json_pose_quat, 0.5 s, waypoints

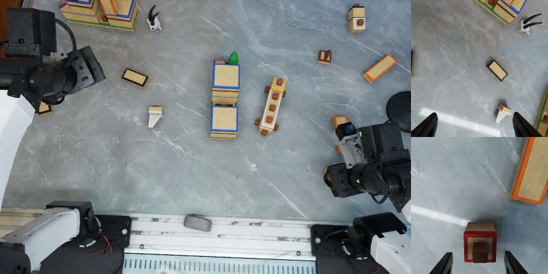R 143 -266 42, 23 8 -97, 28 -96 -2, 52. L 298 307 181, 50 0 -86, 37 -90 22, 81. Camera -30 42 792, 32 0 -95, 4 -100 1
{"right": {"position": [0.143, -0.266, 0.042], "rotation": [0.026, -0.982, -0.141, -0.121], "gripper": 0.052}, "left": {"position": [0.298, 0.307, 0.181], "rotation": [0.060, 0.942, 0.211, 0.255], "gripper": 0.081}}

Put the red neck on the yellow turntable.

{"right": {"position": [0.153, -0.265, 0.024], "rotation": [0.017, -0.983, -0.136, -0.126]}, "left": {"rotation": [0.059, 0.942, 0.211, 0.254]}}
